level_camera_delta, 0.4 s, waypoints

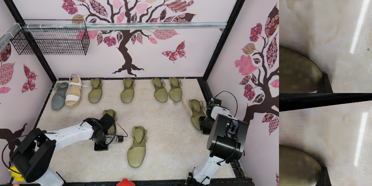R 379 867 428, 4 100 8, -4 8 -100, 0. L -189 867 342, 4 100 7, 10 7 -99, 0. Camera 884, 0 77 64, 100 -1 0

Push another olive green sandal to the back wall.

R497499503501500501500 L502500510500502500500
